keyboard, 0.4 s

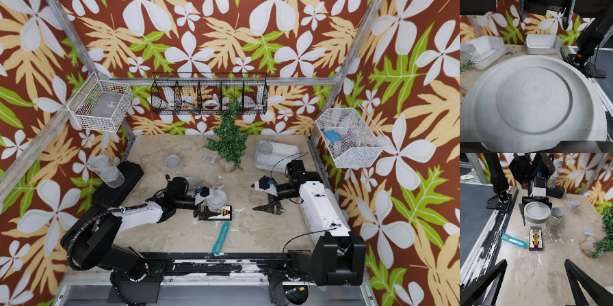R 96 693 341, -88 48 5, 1 -9 100, 89. L -63 779 347, 93 36 7, 8 0 -100, 76. Camera 906, 0 78 63, 100 0 0

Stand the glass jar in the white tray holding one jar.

R> a16 f13 w8 l1 L> d18 f6 s3 e1 x16
